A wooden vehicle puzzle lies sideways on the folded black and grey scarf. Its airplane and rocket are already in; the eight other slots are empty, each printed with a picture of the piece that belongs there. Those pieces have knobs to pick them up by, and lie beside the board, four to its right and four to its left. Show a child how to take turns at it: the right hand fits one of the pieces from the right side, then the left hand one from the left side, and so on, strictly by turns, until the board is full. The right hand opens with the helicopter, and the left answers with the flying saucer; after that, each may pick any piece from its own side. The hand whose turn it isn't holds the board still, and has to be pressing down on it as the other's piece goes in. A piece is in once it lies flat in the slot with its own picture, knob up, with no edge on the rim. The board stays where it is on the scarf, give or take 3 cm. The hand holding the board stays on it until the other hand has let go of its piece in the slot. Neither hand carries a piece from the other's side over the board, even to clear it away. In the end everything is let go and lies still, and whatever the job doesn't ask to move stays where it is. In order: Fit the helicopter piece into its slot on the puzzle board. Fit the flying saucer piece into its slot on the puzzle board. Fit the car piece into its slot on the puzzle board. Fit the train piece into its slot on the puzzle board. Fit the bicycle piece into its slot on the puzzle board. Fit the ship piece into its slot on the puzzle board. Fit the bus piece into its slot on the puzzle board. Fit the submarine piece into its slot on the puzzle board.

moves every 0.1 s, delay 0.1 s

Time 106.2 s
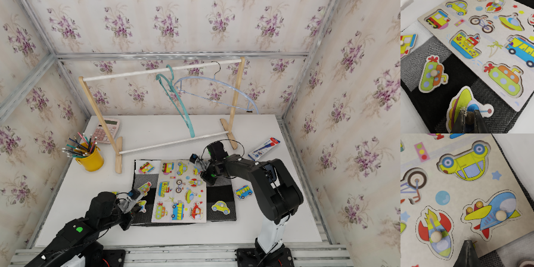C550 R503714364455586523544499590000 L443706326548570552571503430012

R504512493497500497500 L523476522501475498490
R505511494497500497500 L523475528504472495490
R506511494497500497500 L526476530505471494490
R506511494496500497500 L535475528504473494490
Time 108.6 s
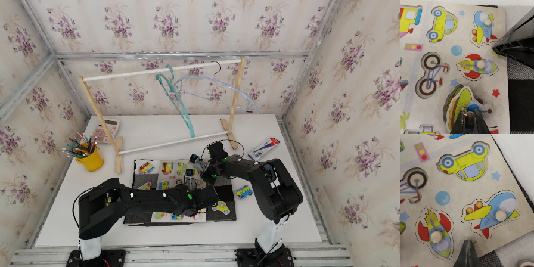C550 R503715364454586523544499590000 L492709343500579562600494507012

R507511493496500496500 L496501502502499506490
R506511492496500496500 L497497503503499505490
R506511492496500496500 L497496503503499504490
R506511492496500496500 L496496503503499504490
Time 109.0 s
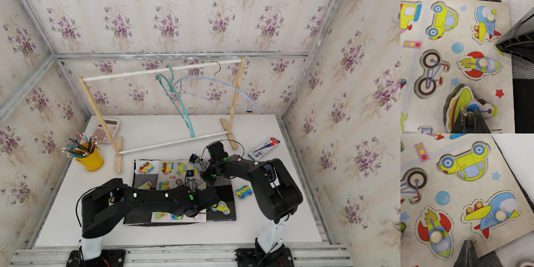C550 R503715364454586523544499590000 L492711342498579561600496508012

R507511492496501496500 L496497502503499504490
R506511492496500496500 L497498502502499504490
R507511492496500496500 L497499501501499503490
R507511492496501496500 L497500501
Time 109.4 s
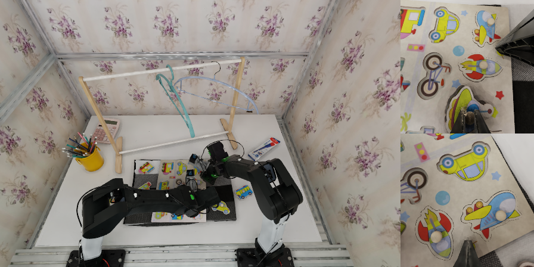C550 R503715365454586524544499590000 L492710343496578563600498508012

R507511492496501496500 L497501500
R506511492496500496500
R507511492496501496500
R507511492496501496500
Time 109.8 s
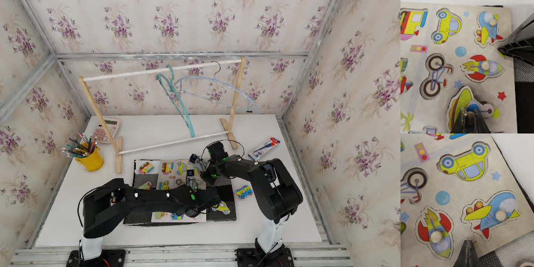C550 R502715365454586524544499590000 L491710343495577563600500509012

R507510492496501496500 L499503501500499500490
R507510492495501496500 L497505502500497500490
R507510492495501496500 L497505501
R507510492496501496500 L498505501
R507510492495500496500 L499503500
R507510492495501496500 L499502501
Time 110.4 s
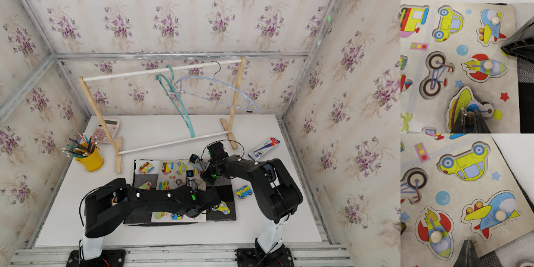C550 R502715365454586524544499590000 L491711343493577563599500511012

R507510492495501496500 L499502500
R506510491495500496500 L499503500
R506510492495500496500 L499503500
R506510492495500496500 L499504501
R506510492495500496500 L499504500499500501490
R506510491495500496500 L499504500
R506510491495500496500 L499504499
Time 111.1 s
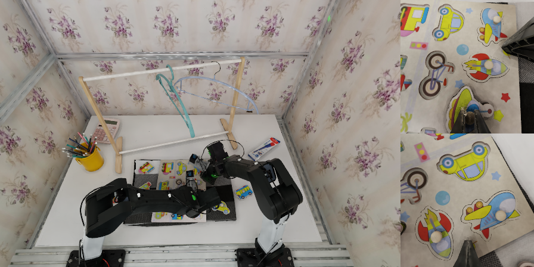C550 R502715365454586524544499590000 L491712343493577563599500511012

R506510492495500496500 L499503499
R506510492495500496500 L499504499499501501490
R506510492495500496500 L499505499
R506510491495500496500 L499505499
R506509493496500496500 L499504499
R506509493496501496500 L499503499
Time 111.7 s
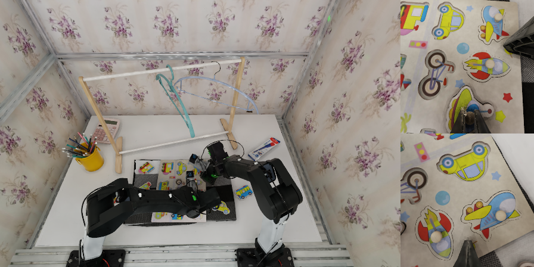C550 R502715365454586524544499590000 L490712343492577563599501511012

R506509493496501496500 L499503499
R506509493496501496500 L499503499
R506509493496501496500 L499503499
R506509493496501496500 L499502499
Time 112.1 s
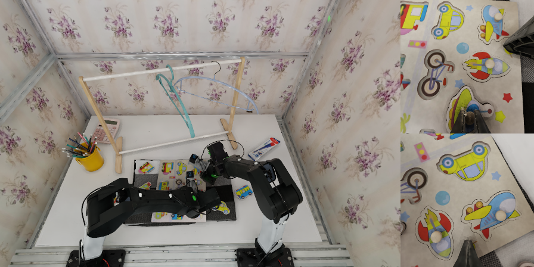C550 R502715365454586524544499590000 L490713343493577563599501511012

R506509493496501497500
R506509493496501497500
R507509493496501496500
R507509493496501496500
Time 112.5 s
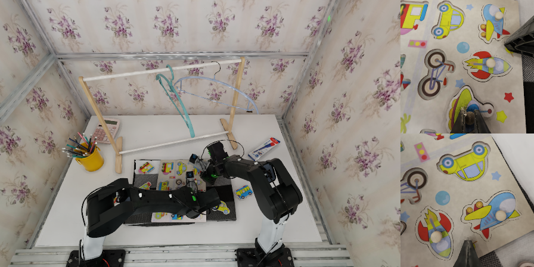C550 R502715365454586524544499590000 L490713343492577563599501511012

R507509493496501496500
R506509493496501496500
R506509493496501496500 L500502500
R506509493496501496500 L500503500
R506509493496501497500 L500503500
R506509493496501497500 L501502501
R506509493496501496500
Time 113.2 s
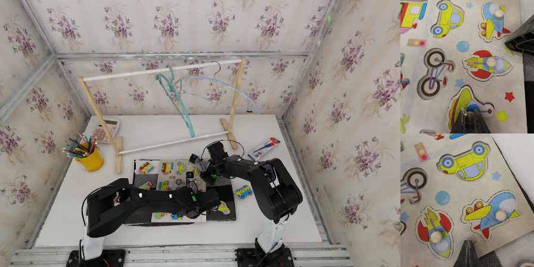C550 R502715365454586524544499590000 L490713343493578563599501510012

R507509493496501496500
R507509493496501496500
R506509493496501496500
R506509493496501496500
R506509493496501497500
R506509493496501497500
R506509493496501497500
R507509493496501496500
R507509492496501496500
R507509492496501496500
R507509493496501496500
R507509493496501496500
R507509493496501496500
R506508493496501496500 L500500499500500501516
R506508493496501496500 L500500499500500501516
R506508493496501497500 L500499499500500501513
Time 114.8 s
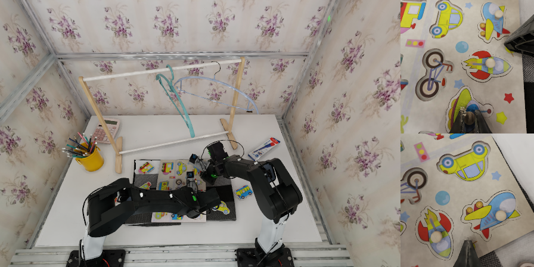C550 R502715365454586524544499590000 L491714343493578563599501510020

R506508493496501497500 L498498498
R506508493496501497500 L498491499501500499500
R506508493496501496500 L499485499501500497500
R506507494497501496500 L500477499502500495500
R506505494497501497500 L501470500503500493500
R503491497501501499500 L500462500504500491500
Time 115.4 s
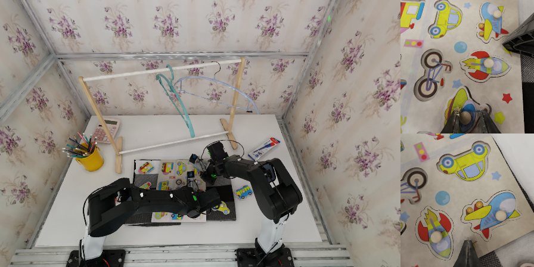C550 R502715365454586524544499590000 L491713343493578563599500510026

R501478499504501501500 L500458500505500490500
R502464499508501502500 L491462499504503493494
R502450499512501504500 L483468498504507496494
R502446498512498505514 L469475496504514499489
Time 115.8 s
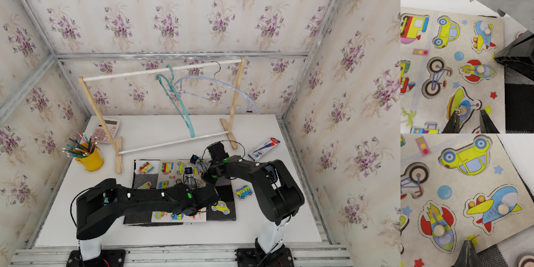C550 R504714362456587523544498590000 L491705343499576564599493509023

R501447497512496506508 L463477497505519499492
R500460497509496505505 L474479499505517498500
R504470488506494503504 L479482500506518496494
R509473482505492503507 L480487500507519496495
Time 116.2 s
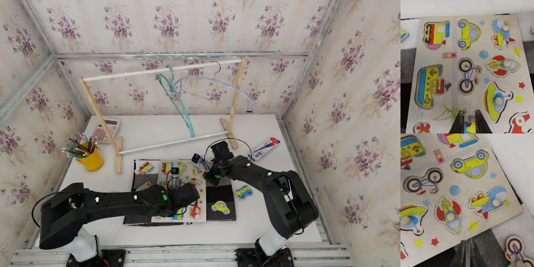C550 R506706360455585527542494590008 L477702341505576564600497495012

R511471479505490503500 L471493497506519497500
R513472474506489504507 L471494499507520496493
R514476470506489504507 L477495500508521495493
R516482465505488504500 L479499499508521495500
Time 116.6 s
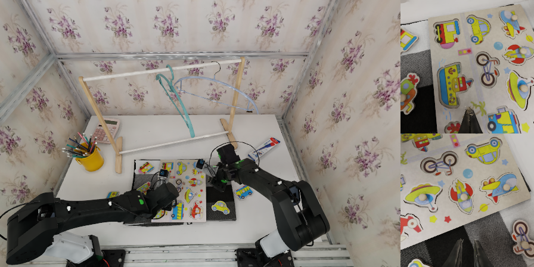C550 R512704351455586523536494593017 L464704340514576563598498480000

R515486467505488504508 L486502500508520495500
R512489473506488504508 L494501501508517494500
R508491478506489505500 L501499502508515494500
R505491483506490505500 L504496503508513493500
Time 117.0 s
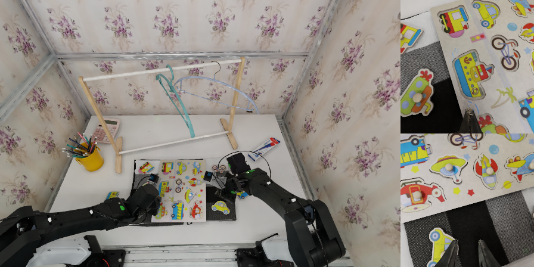C550 R520706340455587517528495596027 L454709339523576561594499466000

R499487492507493505500 L507490504507510493500
R497487496507494505500 L509486505507507493500
R496488498507495506500 L511484505507504493500
R497490498507495506500 L509485504506503494500
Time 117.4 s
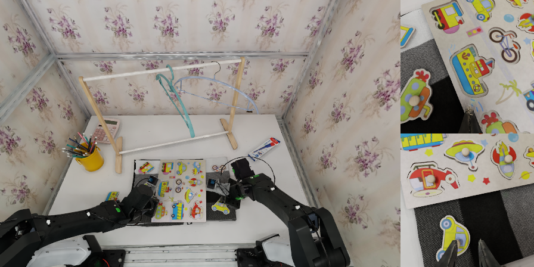C550 R523708334455588514522496597027 L454711338529575560591499458000

R497489500507496506500 L507486504506502494500
R495487502508496506500 L506487504506501494500
R495487504508496506500 L505489504505501495500
R495487503508496506500 L503494502503500497500
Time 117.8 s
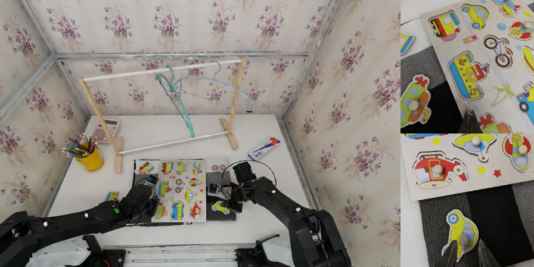C550 R524710331455588512519497598027 L455709339532572562590497457000

R495487505508497506500 L502498501
R493485507508497506500
R492483509508498507500
R491482510509498507500
